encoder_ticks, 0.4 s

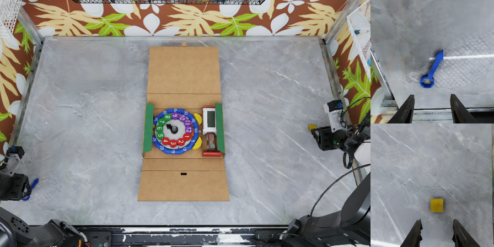R joints -35 92 45 -13 -26 -37, 332 -447 48, 61 10 -79, 17 -99 0, 42. L joints 50 83 48 -55 0 53, 142 477 52, -1 1 -100, -6 -100 -1, 42. Camera -4 -2 854, 41 -1 -91, -1 -100 0
1649,3095,2560,1905,1751,1623,42,2622,2987,2592,1423,2043,2656,42

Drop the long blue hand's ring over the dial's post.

1649,3095,2560,1905,1751,1623,42,2643,2988,2594,1440,2037,2659,43
